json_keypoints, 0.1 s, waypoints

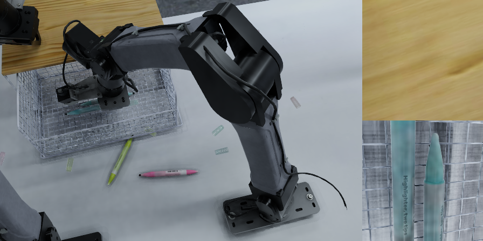R 339 67 60, 31 16 -94, 95 4 32, 27. L 431 202 199, 36 -11 -93, -30 -96 -1, 27. Camera -124 -4 703, 48 -11 -87, -23 -97 0
{"right": {"points": [302.2, 47.2, 172.2, 317.2, 65.8, 52.3, 361.2, 67.7, 67.1]}, "left": {"points": [388.6, 215.0, 310.2, 424.4, 180.0, 198.6, 438.3, 224.7, 198.9]}}

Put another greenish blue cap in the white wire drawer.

{"right": {"points": [291.3, 50.1, 202.0, 306.8, 68.6, 82.1, 351.4, 70.3, 97.4]}, "left": {"points": [391.9, 216.7, 301.0, 425.4, 181.6, 188.8, 439.2, 226.9, 188.7]}}
